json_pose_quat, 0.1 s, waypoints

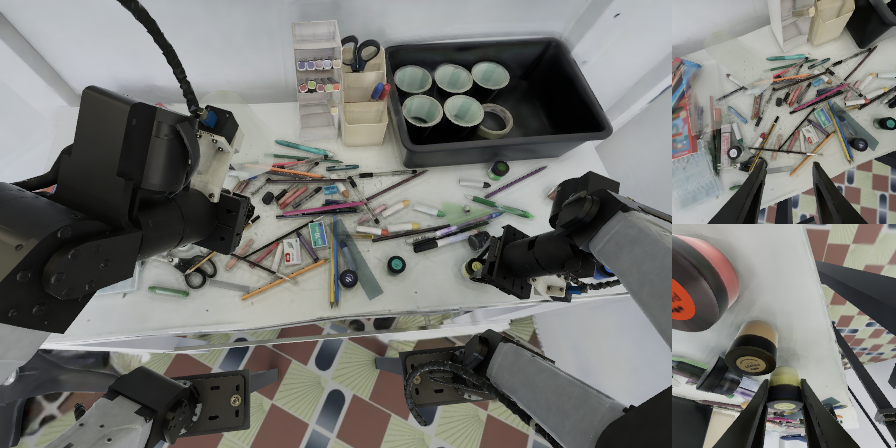R 164 -285 34, 13 23 -97, -87 49 0, 33. L 246 109 188, 51 -22 -83, -41 -91 0, 46. Camera 47 -2 564, 39 -7 -92, -10 -99 3
{"right": {"position": [0.164, -0.285, 0.034], "rotation": [0.112, -0.499, 0.857, 0.067], "gripper": 0.033}, "left": {"position": [0.246, 0.109, 0.188], "rotation": [0.059, 0.936, -0.199, 0.284], "gripper": 0.046}}

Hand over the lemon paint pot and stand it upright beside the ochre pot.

{"right": {"position": [0.166, -0.285, 0.022], "rotation": [0.114, -0.507, 0.852, 0.066], "gripper": 0.026}, "left": {"position": [0.245, 0.109, 0.188], "rotation": [0.063, 0.936, -0.199, 0.283], "gripper": 0.047}}
